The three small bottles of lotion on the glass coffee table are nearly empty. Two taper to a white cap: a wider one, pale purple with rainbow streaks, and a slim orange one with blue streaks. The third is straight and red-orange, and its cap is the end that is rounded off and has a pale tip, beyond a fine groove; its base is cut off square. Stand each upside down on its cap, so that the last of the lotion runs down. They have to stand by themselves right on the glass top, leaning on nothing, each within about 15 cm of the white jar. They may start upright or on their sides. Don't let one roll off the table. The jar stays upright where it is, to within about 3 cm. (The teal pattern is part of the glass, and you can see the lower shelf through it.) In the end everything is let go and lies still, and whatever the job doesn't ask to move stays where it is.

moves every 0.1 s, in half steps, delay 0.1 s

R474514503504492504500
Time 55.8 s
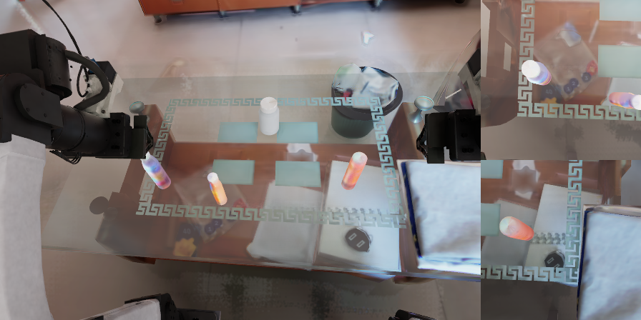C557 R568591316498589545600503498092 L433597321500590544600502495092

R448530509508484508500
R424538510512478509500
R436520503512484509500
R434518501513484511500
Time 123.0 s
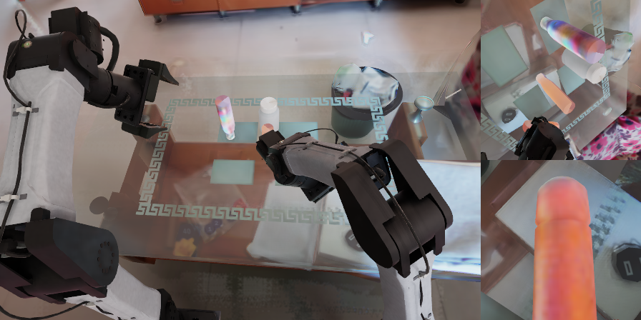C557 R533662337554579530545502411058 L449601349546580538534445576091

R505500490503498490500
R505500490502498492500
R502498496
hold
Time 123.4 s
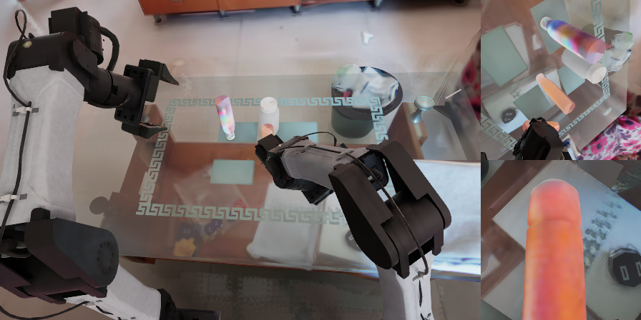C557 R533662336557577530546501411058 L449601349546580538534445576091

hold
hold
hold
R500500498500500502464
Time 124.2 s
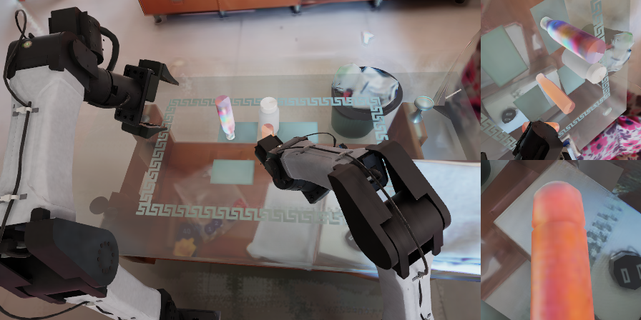C557 R533662336557576531546502411033 L449601349546580538534445576091

R500500498500500500490
R498468504497504514490
R494436508495508526490
R484420531496512542490
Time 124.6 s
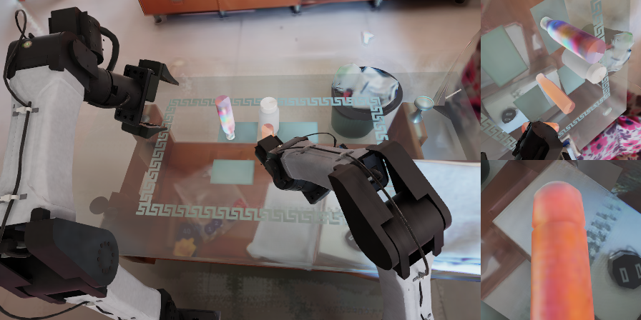C557 R534661334556578527545498411033 L449601349546580538534445576091

R473410563505516552490
R470418578505516556490
R470430574501514554490
R468442572499512556490
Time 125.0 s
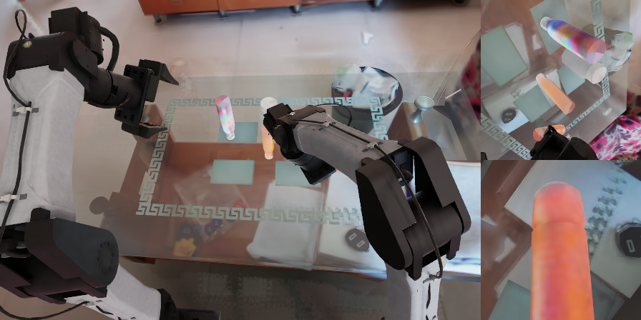C557 R532651342540589523536508407033 L449601349546580538534445576091

R467458570495512554490
R469474562491510555490
R469478560491510555490
R469474558493510554490
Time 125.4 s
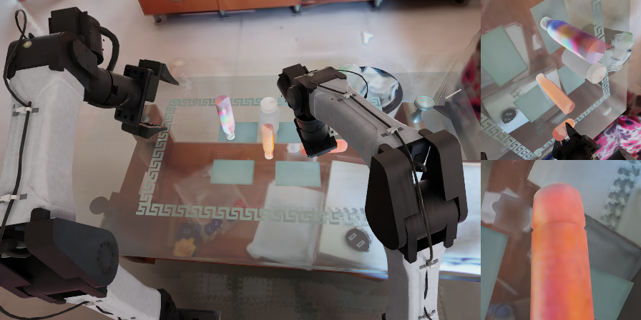C557 R530644352517597519525514404033 L449601349546580538534445576091

R469472558495512556490
R471474556495512556490
R471476552495514556490
R472478549495514558490
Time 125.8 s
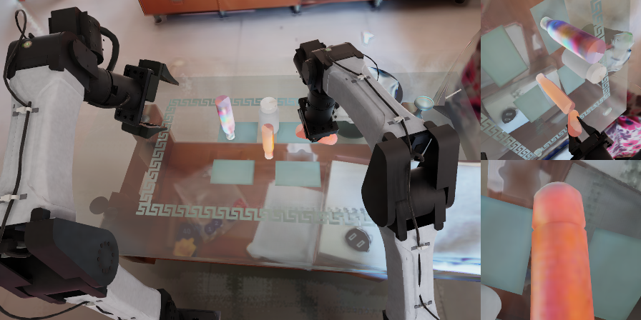C557 R529642360494599515515516402033 L449601349546580538534445576091

R472476545495516558490
R474476541495516558490
R474478539495516560490
R479480527496510546490
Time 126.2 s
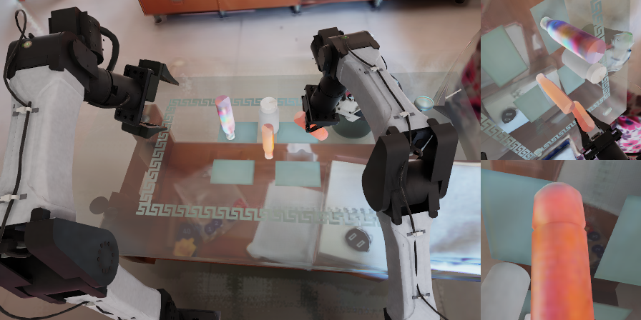C557 R527642366471595514503515401033 L449601349546580538534445576091

R479484523494510546490
R481484525496512546490
R485486523496510540490
R489492521496512542490
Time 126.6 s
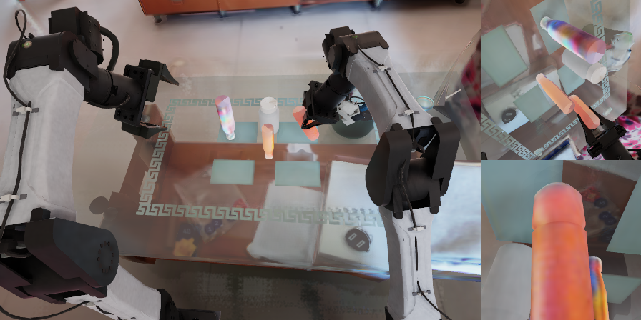C557 R526642368454588513495512401033 L449601349546580538534445576091

R491500516494512548490
R492502508494510542490
R496496498490510543490
R492484502496512546490
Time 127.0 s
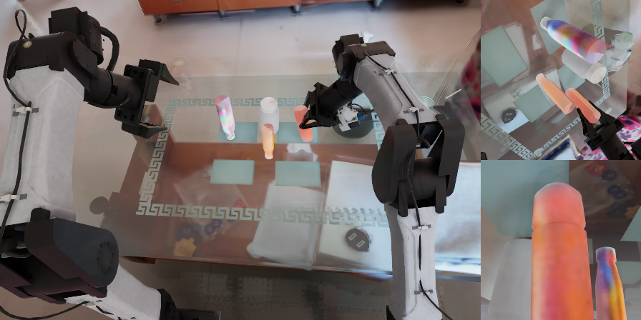C557 R526647370441579514487508401033 L449601349546580538534445576091

R492476502498510542490
R496468496498506530490
R496468496497502518490
R496468498501502514490
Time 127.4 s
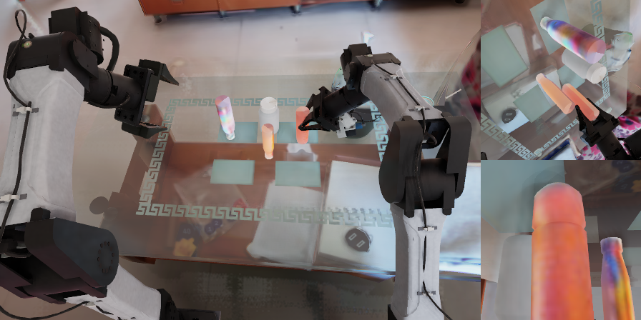C557 R525650370431571515482504402033 L449601349546580538534445576091

R498468500503502512490
R498470500503502512490
R502470502504502508490
R502472504504500506490
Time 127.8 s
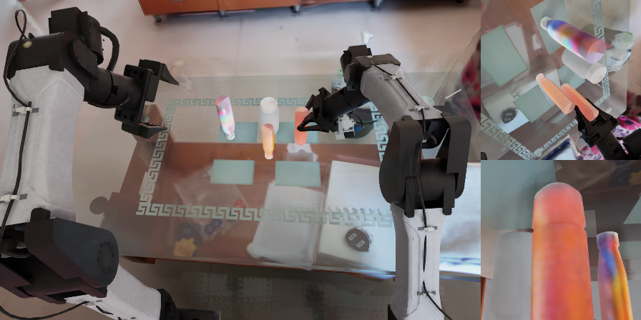C557 R524650369429568514481501402033 L449601349546580538534445576091

R504474504506500504490
R502482504
R500488504
R498494504
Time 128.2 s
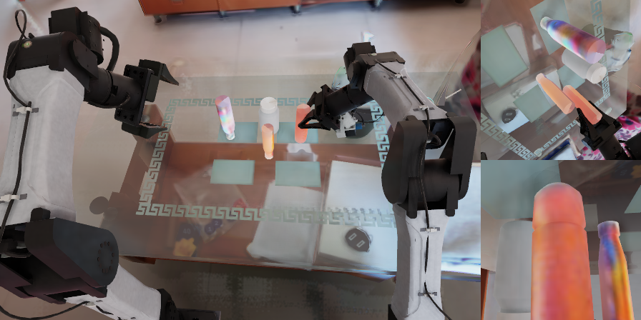C557 R525647369427567516481502402033 L449601349546580538534445576091

R500498504
hold
hold
hold
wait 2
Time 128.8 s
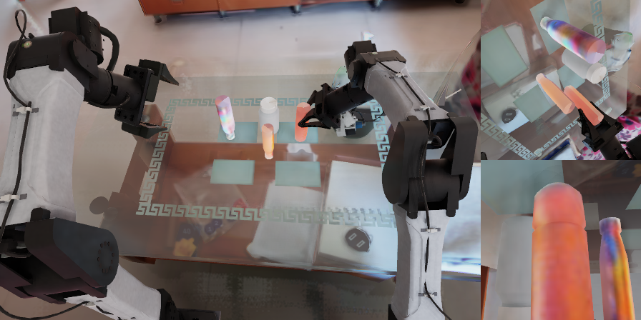C557 R525646370427566516481503402033 L449601349546580538534445576091

R500504500
R500506500
R500506498
R500512500496500500490
R500518500494500502490
R500520502492500502490
R500528502492500502490
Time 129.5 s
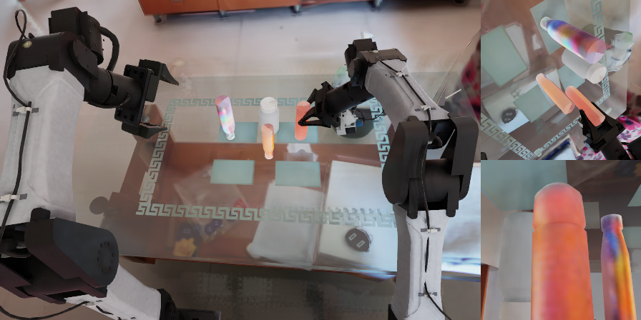C557 R525645370427566517481504402033 L449601349546580538534445576091

R500540502494500502490
R500550500492500502490
R500552498490500501490
R502554492488500501490
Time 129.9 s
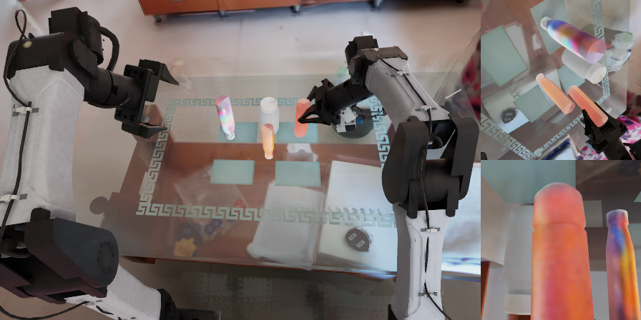C557 R525644371427566518481506402033 L449601349546580538534445576091

R500554492488500501490
R500552492488500501490
R501552490486500501490
R501552490486500501490
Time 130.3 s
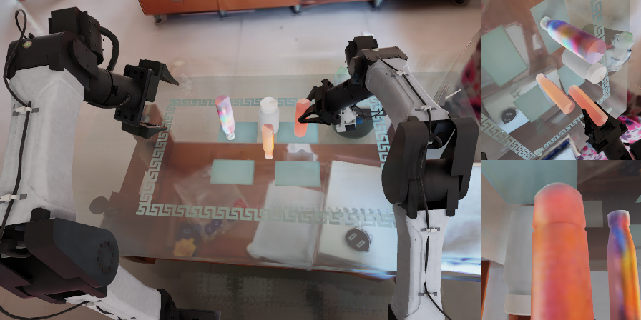C557 R525644371427566518481506402033 L449601349546580538534445576091

R499546490488500501490
R500530494492500502490
R500508498
hold
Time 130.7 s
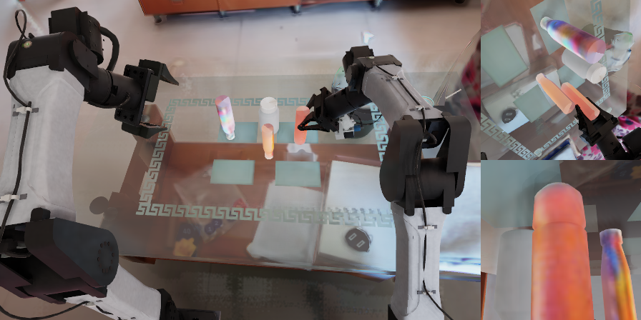C557 R525650370426566515481501402033 L449601349546580538534445576091

hold
R500502500500500500540
R502502500500500500540
R502504500500500498537
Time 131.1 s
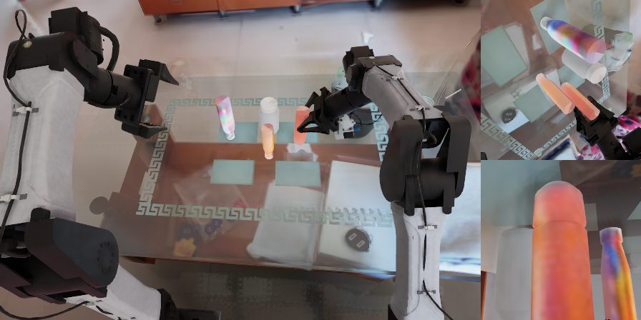C557 R524650370426565515481501402071 L449601349546580538534445576091

R502504500500500498514
R502504500500500498507
R502504500
R502504500
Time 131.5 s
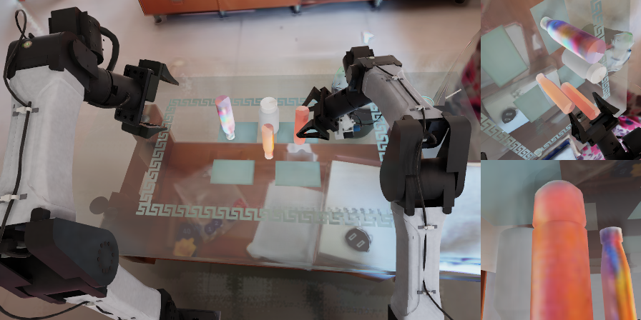C557 R525650370426565515481501402084 L449601349546580538534445576091

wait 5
R518494497
R534486494
R556474491
R566464493
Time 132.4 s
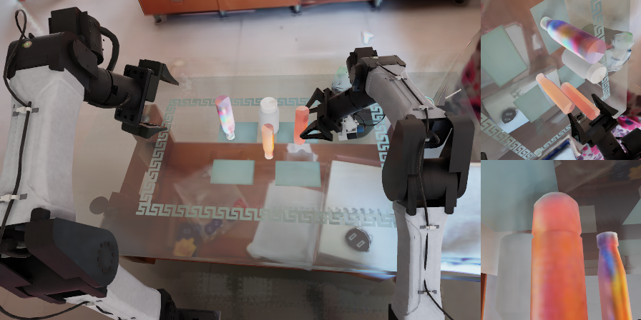C557 R528651369426566513481498402084 L449601349546580538534445576091

R548460504510498501500
R538460508514496501500
R528462503512494501500
R526464503510496501500
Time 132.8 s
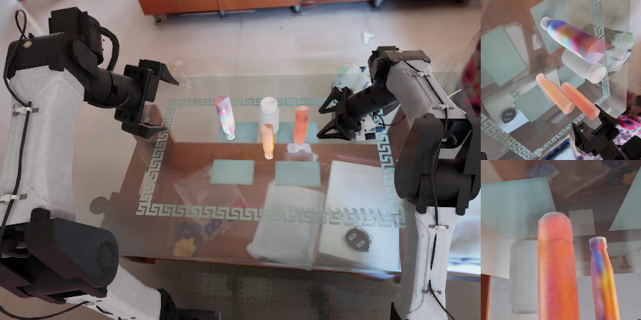C557 R538648367427567513480498402084 L449601349546580538534445576091

R526464505510496501500
R522466505508498502500
R516470507508498502500
R512472507508498502500
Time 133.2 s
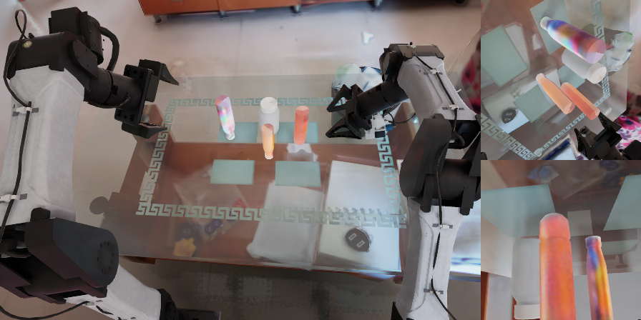C557 R542646366427567513481498402084 L449601349546580538534445576091

R512472505508498502500
R512472505508498502500
R512472505508498502500
R506474506508498502500
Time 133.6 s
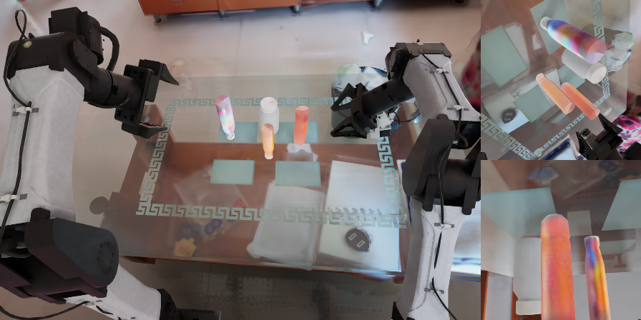C557 R545645366427567513481499402084 L449601349546580538534445576091

R500476506506498502500
R496478506506500502500
R496478508506500502500
R496478506
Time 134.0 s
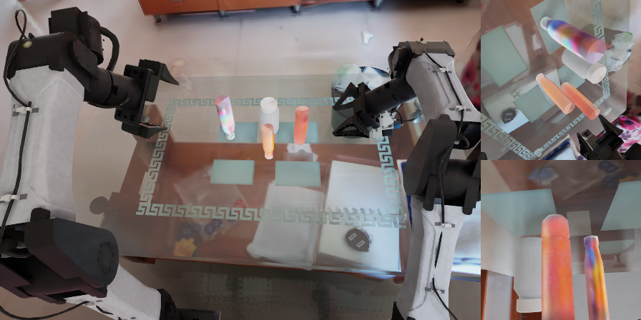C557 R546644366427567513482499402084 L449601349546580538534445576091

R496478506
R496480506506500504500
R496486502
R496488502
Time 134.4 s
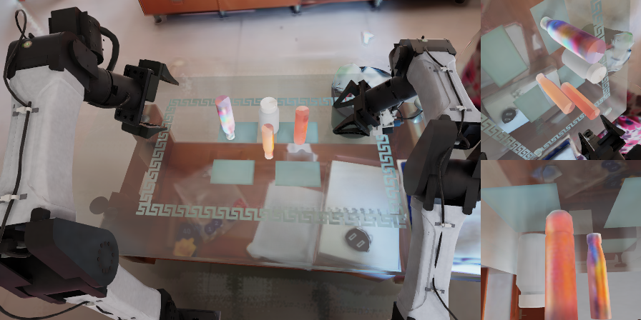C557 R546643367427566514482501402084 L449601349546580538534445576091

R498490500
R498492502
R500494500
R500494500
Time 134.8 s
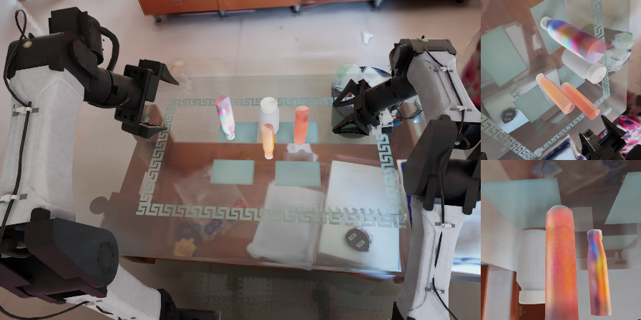C557 R545643367426565515482501402084 L449601349546580538534445576091

R500496500
R500496500
R500496500
R500496498
R500496498
R500496498
R500496498
R500496498
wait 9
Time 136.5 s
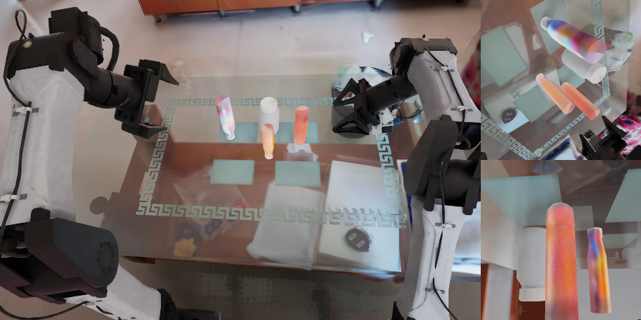C557 R545642367426565515482502402085 L449601349546580538534445576091

hold
hold
